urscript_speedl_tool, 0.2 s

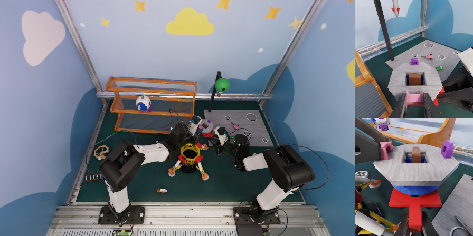R 201 772 499, -67 27 69, 72 1 69, 13. L 130 698 507, 70 25 67, 70 -1 -72, 24. Camera 882, 2 77 64, 100 -2 0

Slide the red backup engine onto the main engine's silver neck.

speedl(in_tool([0.007, -0.003, 0.024, 0.00, 0.00, 0.00]), a=5) # right
rq_move(255) # right
speedl(in_tool([0.000, 0.004, 0.000, -0.02, 0.00, 0.01]), a=5) # left
rq_move(228) # left
